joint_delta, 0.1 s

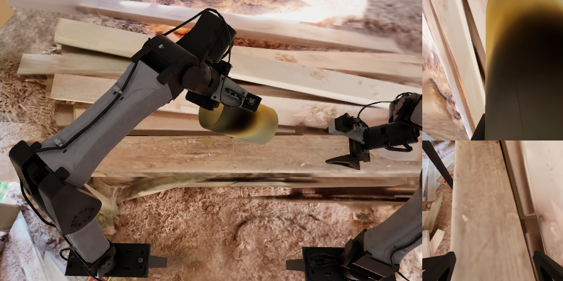R joints -22 110 65 -59 -45 -112, 301 -289 44, 10 73 -67, 99 -13 0, 91. L joints -40 108 110 -62 -3 80, 367 11 224, 42 -27 -87, -76 41 -50, 11. Camera -8 -5 763, 41 6 -91, 2 -100 -5

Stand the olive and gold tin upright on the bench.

R540435511461527571501 L511458520401428570489
